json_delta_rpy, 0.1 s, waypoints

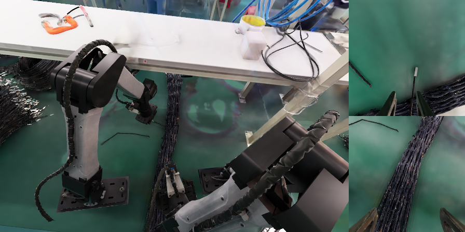R 3 -22 138, 63 11 -77, 17 -99 -1, 86. L 327 51 57, 10 -14 -99, 84 -53 16, 30. Camera -76 11 714, 53 -11 -84, -11 -99 6

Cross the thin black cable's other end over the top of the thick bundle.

{"right": {"position": {"x": 0.8, "y": -0.2, "z": 0.0}, "rotation": {"roll": -0.2, "pitch": 0.2, "yaw": 0.1}}, "left": {"position": {"x": -32.0, "y": 74.0, "z": 10.0}, "rotation": {"roll": 12.8, "pitch": 1.3, "yaw": 16.5}}}
